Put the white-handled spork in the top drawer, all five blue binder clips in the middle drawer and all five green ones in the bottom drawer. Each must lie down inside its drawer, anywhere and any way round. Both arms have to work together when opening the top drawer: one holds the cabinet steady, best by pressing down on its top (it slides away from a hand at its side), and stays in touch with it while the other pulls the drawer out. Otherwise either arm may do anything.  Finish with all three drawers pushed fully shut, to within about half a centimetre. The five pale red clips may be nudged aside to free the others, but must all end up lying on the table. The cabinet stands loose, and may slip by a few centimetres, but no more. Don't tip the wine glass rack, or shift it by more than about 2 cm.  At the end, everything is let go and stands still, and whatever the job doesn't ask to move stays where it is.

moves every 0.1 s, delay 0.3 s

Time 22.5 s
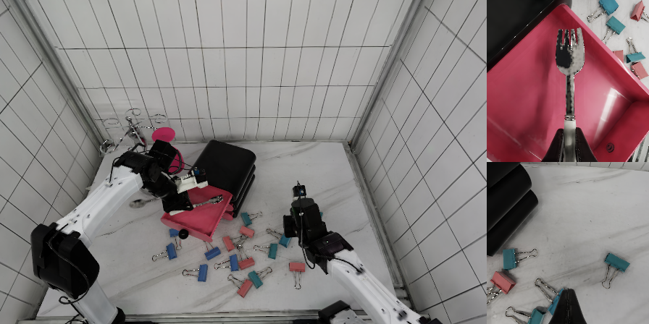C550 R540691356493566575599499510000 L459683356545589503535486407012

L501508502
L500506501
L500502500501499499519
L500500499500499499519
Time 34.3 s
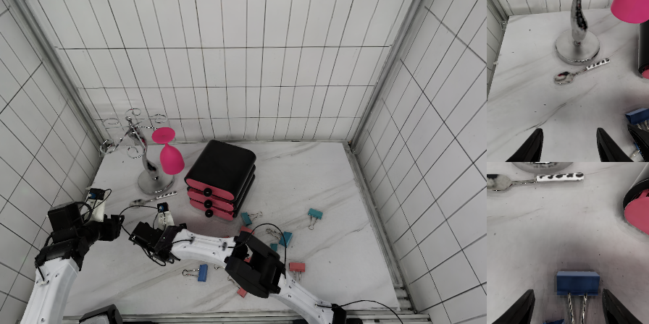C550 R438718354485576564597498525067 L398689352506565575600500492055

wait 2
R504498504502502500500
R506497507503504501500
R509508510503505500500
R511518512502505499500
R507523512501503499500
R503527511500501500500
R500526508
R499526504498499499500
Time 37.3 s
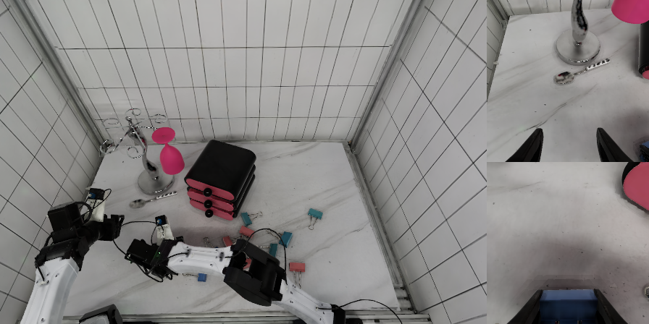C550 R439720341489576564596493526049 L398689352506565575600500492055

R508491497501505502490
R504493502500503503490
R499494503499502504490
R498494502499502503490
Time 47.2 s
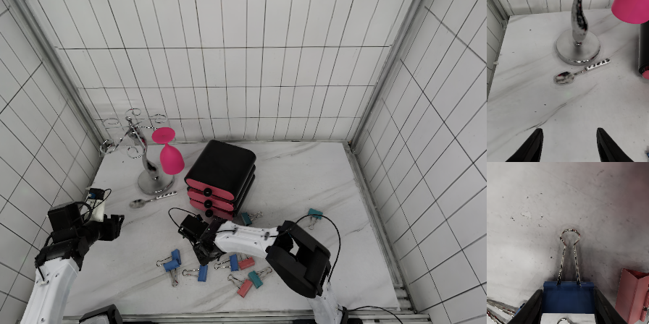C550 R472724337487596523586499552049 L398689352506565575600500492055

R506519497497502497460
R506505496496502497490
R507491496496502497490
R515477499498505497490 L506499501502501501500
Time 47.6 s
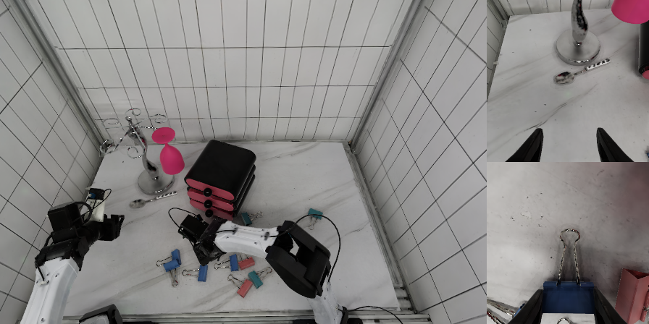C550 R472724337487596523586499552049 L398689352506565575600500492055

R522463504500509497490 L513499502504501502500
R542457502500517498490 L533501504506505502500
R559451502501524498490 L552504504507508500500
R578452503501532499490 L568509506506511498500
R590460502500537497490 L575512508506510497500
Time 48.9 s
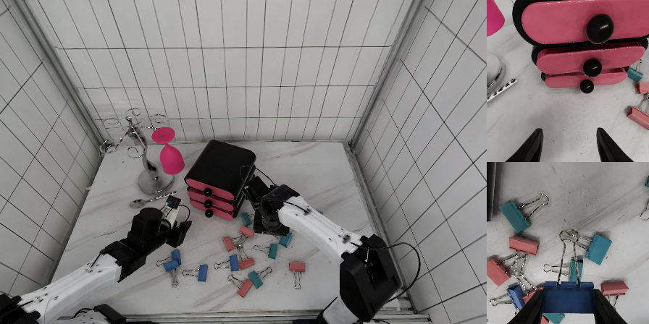C550 R525699347508597521598496481049 L453699355537558572588502453055

R512486501 L511481517509498494500
R505492497 L506486510506498496500
R499497498 L502492504503499498500
R497501500 L500498499500501499500
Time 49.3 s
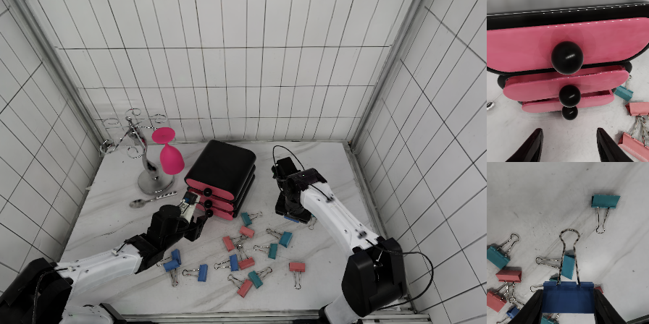C550 R540692355511597522592498461049 L463699361541551576587502451055

R497501501
R498501500 L501499499
L501499498
L500499499
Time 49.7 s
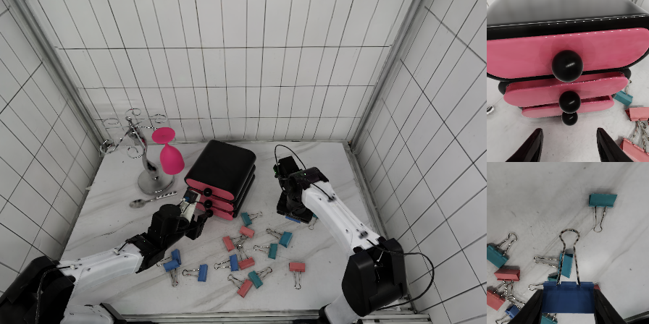C550 R541692355511597521592498461049 L464698362542549576587501451055

L500499499
hold
L500498499
hold
hold
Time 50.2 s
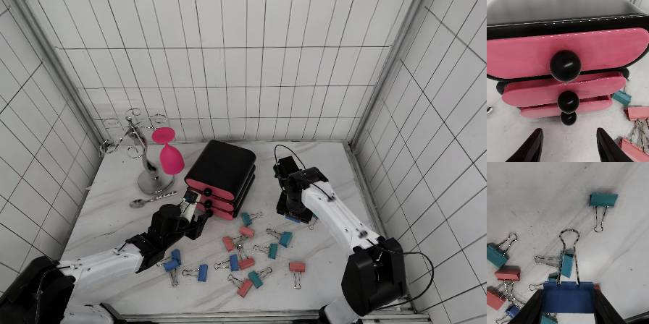C550 R541692355510597520592498462049 L464698362543549576587501451055

hold
hold
hold
L500498499
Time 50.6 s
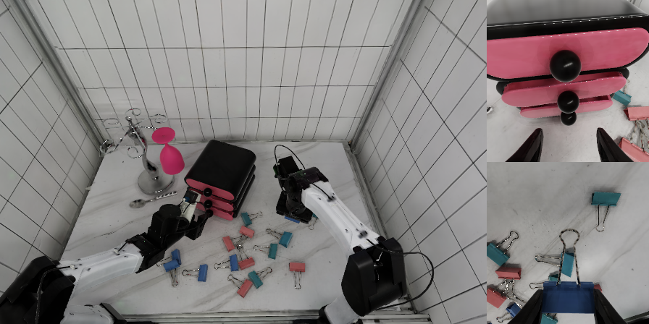C550 R540692354509598520593499463049 L464698362543549576587501451055

hold
hold
hold
hold
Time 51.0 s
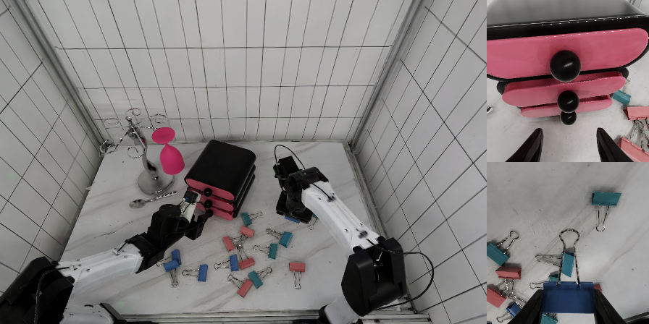C550 R540692354509598520593499463049 L464698362543549576587501450055

L504498505502500499500
L507495511503500498500
L510498517503501498500
L513502522503501498500
L515505525503501498495
L514506527503501498495
L512503525504500498493
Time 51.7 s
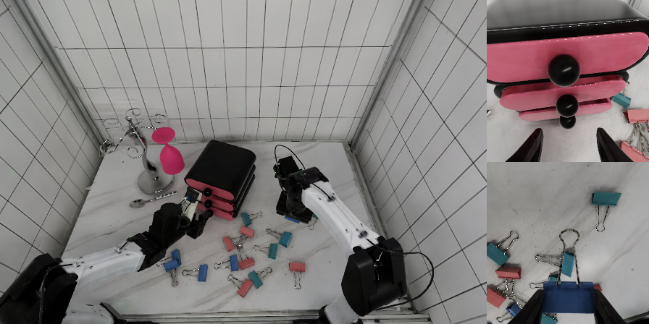C550 R540692354509598520593499463049 L466698363543549576587501450055

L510500523504500498500
L507498517504500498500
L504497514504499499500
L502498511503499499500
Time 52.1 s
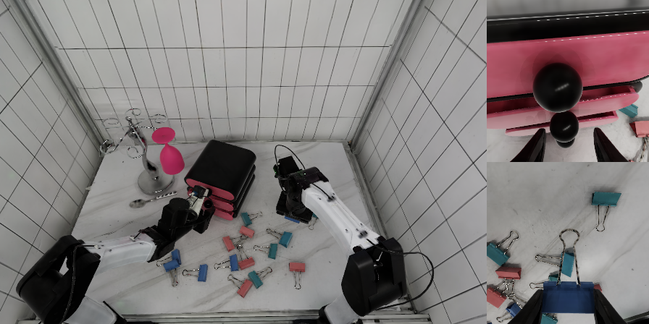C550 R540692354509598520593499463049 L470702369544549575586500449048

L501498509503499500500
L500499508503499500460
L500499508503499500460
L502499507502500499470
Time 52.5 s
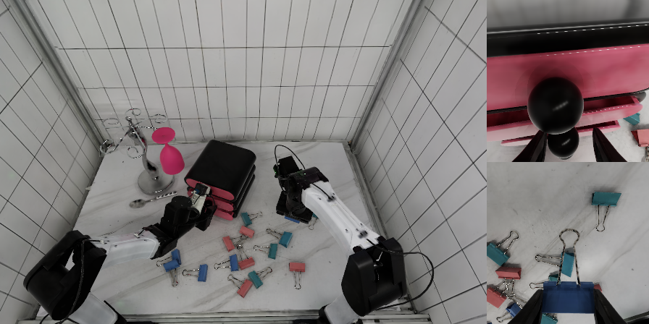C550 R540692354509598520593499463049 L471702371545548576586499449047

L502499507502500499470
L502499507502500499470
L497505498500499502490
L491512489497497504490
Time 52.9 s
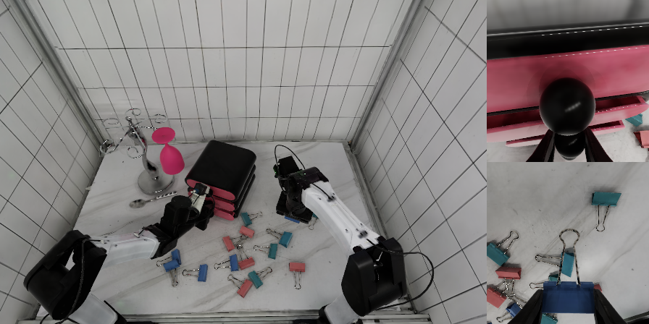C550 R540692354509598520593499463049 L470702372544548576587500450030

L486512480496497505490
L481513471495497505490
L477513463494496506490
L475513459494496506490
L474513457493496506490
L473513457493496506490
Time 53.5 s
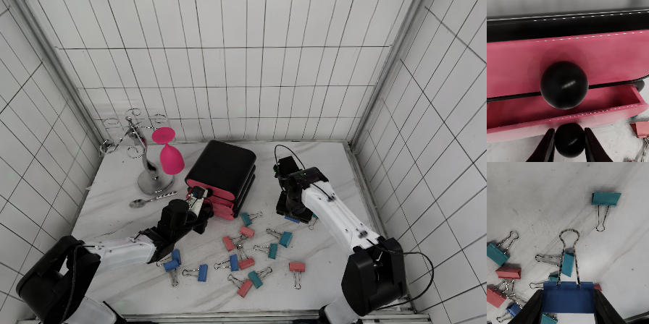C550 R540692354509598520593499463049 L468702367544548576587500450030

L473514457493496507490
L473515457493496507490
L473516459493496507490
L473517461493496507490
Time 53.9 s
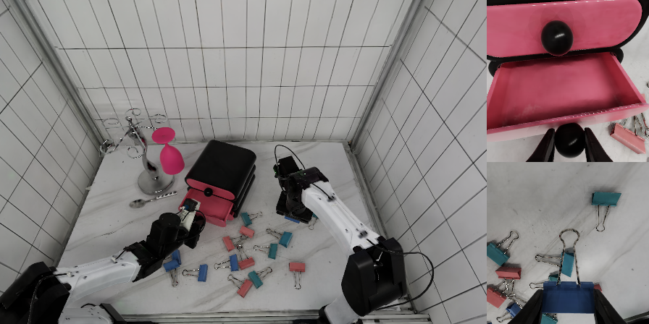C550 R540692354509598520593499463049 L463701355543551574587500450030

L475519467493496507490
L477520471493496507490
L481520480494496507490
L484521485494496507490
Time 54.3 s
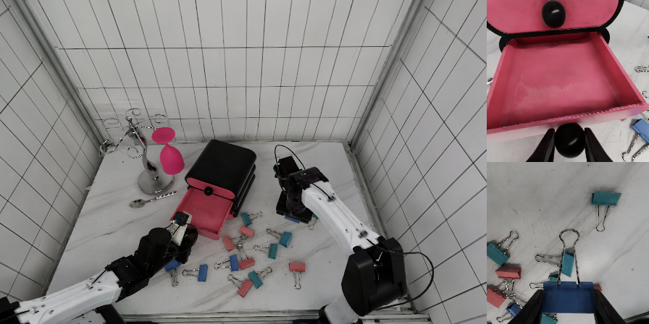C550 R540692354509598520593499463049 L458700343543552574586500450030

L486521490494496507490
L487520492495496507490
L487518494495496506490
L488517494496496506490
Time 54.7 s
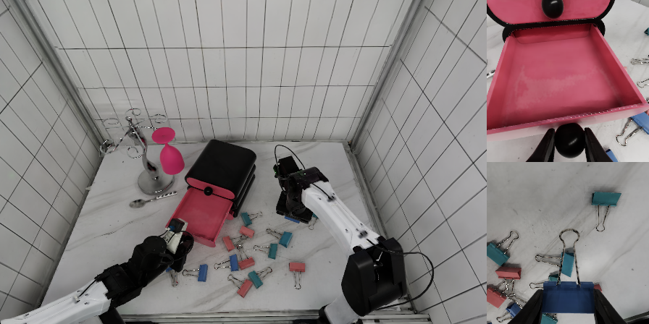C550 R540692354509598520593499463049 L456700338542554573586500450030

R494499497500501498490 L488516495496496505522
R489498495500501497490 L489515495497496505522
R473498491500501497490 L489503495498496503520
R459498488501501498490 L491491494500497501500
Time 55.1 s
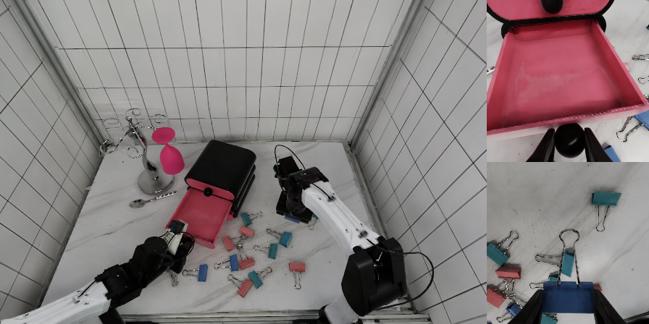C550 R540692354509598520593499463049 L456701337541555572587501450031

R443498483502502500490 L486482485
R434498481502504501490 L483475477
R428497482503505502490 L483479478499497502500
R427497485503506503490 L483489481497497504500
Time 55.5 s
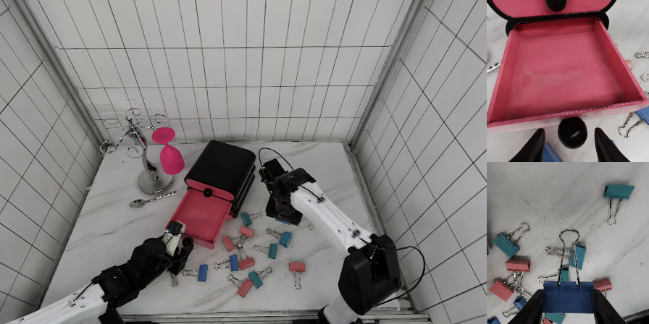C550 R530691352510597521594498465049 L454700336540556572587501451051

R428496490503507503490 L480504490495497506500
R429494495503507502490 L478511496493498506500
R431494502502507502490 L465507507494494504500
R434496505502506501490 L452502516494491504500
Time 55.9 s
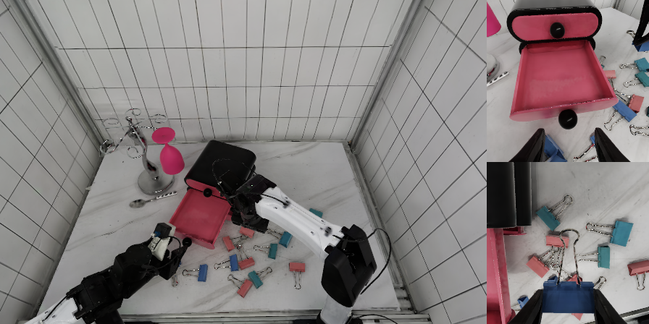C550 R504690346506597524595502468049 L452690330544551574587499450051

R449501505501506500490 L440499524493488504500
R463505503500505499490 L435499527492489504500
R483508499499504497490 L434499528492491503500
R494508499498502497490 L437499528492493502500
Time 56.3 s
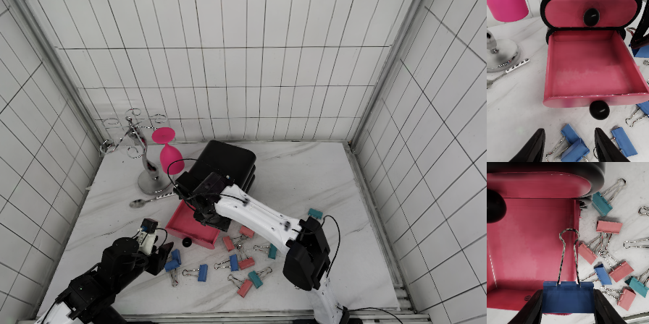C550 R477688348500596527593510465049 L438691334532556576593499463051

R501507496498501496490 L445491530497496502500
R501505496498501497490 L450482534503497502500
R499504498499501499490 L465482528505499502500
R498503500499500501490 L475483521506500503500
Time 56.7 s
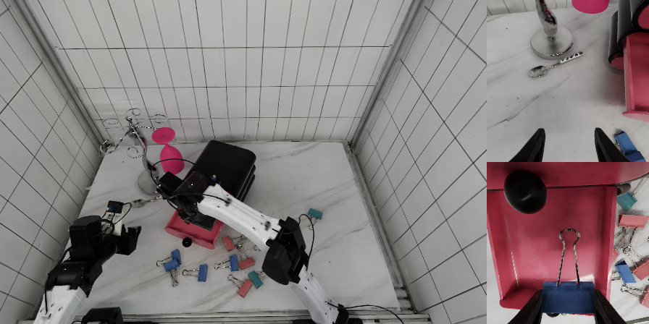C550 R469689350500596527592510463049 L411691345511564576599498487051

R499503500 L490487512505503502500
R499504499 L497492507503503501500
R498504497 L500500500500501501500
R499504497 L501504496498500501500
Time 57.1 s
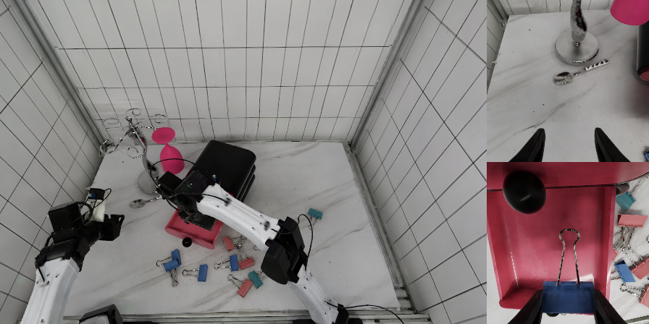C550 R469689350500596526592510462049 L398688353506565576600499493051

R499504497 L500504496
R499504497 L500504496
R499504497 L500504496
R499504497 L500504496
R499504497 L500505496
R500503497 L500505496
R500502498 L500505496
L500505496
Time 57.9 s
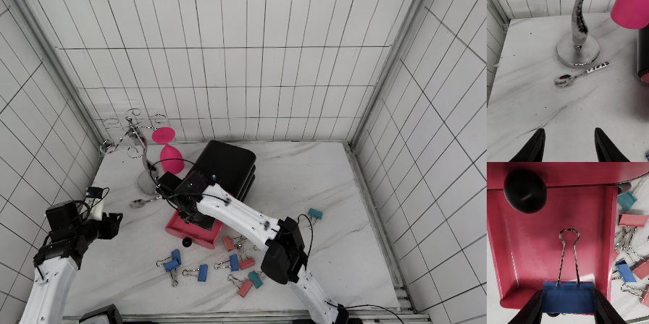C550 R469689350500596526592510462049 L397688353506564576600499492051

L500505496
L500505497
L500505497
L500505497
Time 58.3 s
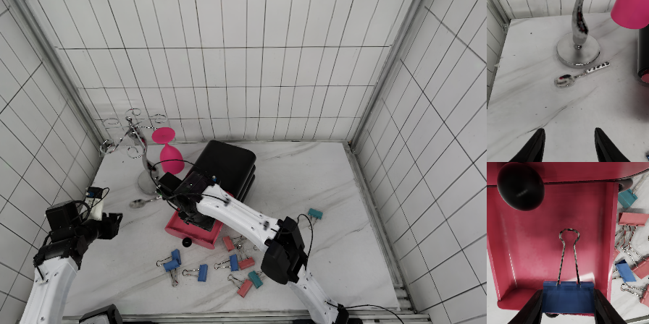C550 R469690349500597525592510462049 L397688353506564576600500492051

L500505497
L500505497
L500505497
L500505497
L500504497
L501503498
L501503498
L501502499
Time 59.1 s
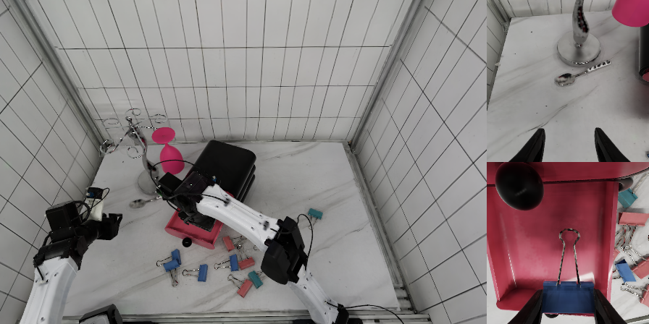C550 R469690349500597525592510462049 L397688353506565576600500493051

L500502499
R497503499501500500490 L500502499
R493506500502501501490 L500502499
R493509500503501501490 L501502499
R493510499504502502490 L501502499
R495515499504502502490 L501502499
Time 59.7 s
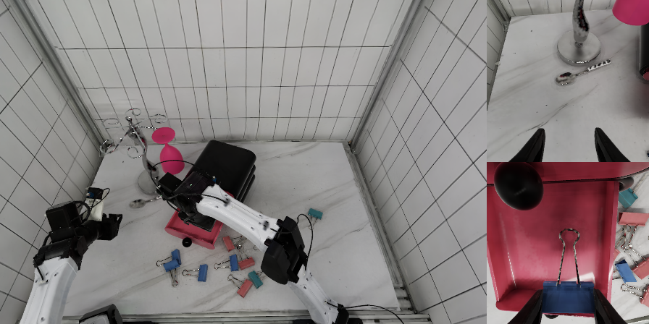C550 R469691349500597525592509462049 L397688352505565576600500493051

R495515500504502504490 L500502499
R495510504505502505490 L500502499
R493506506505502506490 L500502499
R493500506505502505490 L501502499
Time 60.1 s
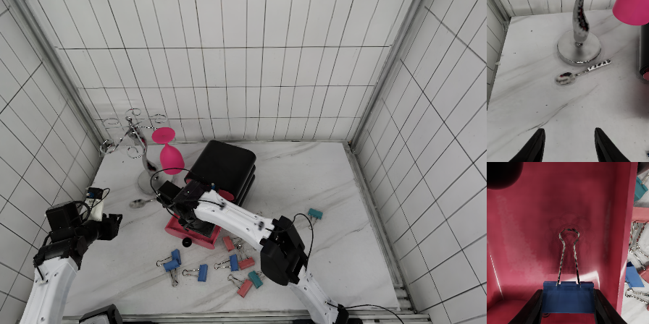C550 R468699348502597524592507462049 L397688352505565576600500493051

R494497505504501505490 L501502499
R496495504503501504490 L501502499
R497496503502501502490 L500502499
R498497502 L500502499
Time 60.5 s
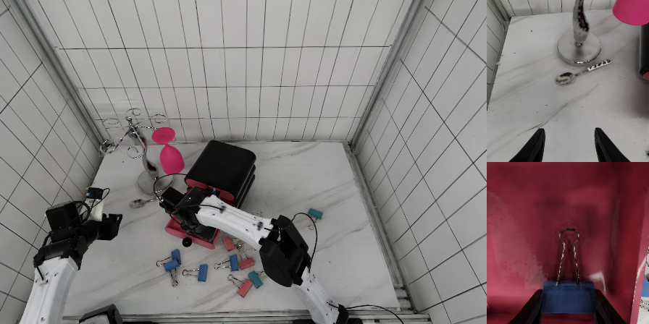C550 R468704348501597525592509462049 L397688352505565576600500493051

R499498502 L500502499
R499498502501501501514 L501502499
R499498502501501501512 L501502499
R499498501501501501510 L501502499
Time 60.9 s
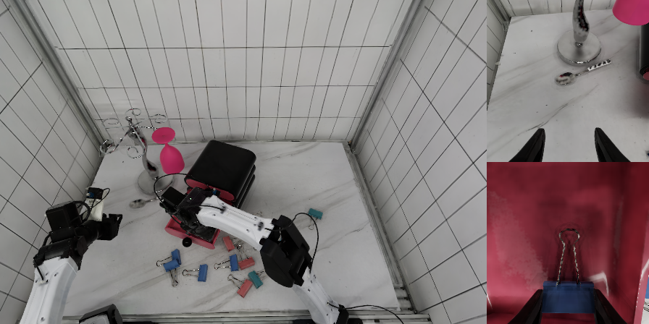C550 R468704348500597526592511462049 L397688352505565576600500493051

R500498501 L500502499
R500498501 L500502499
R500498501
R503493499499501498500
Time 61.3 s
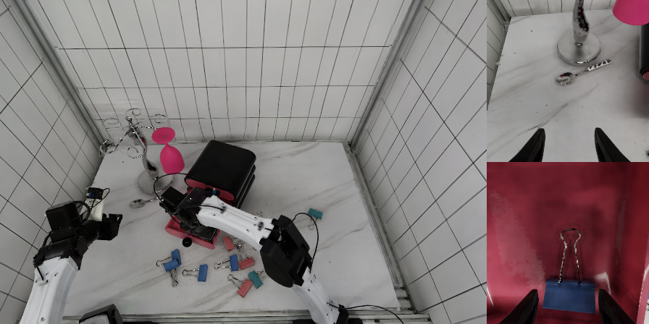C550 R467704348499596526592511462060 L397688352505565576600500493051

R506488497497501496500
R505474498498501497500
R504466498497501497500
R506473497497501496500
R508481495496501494500
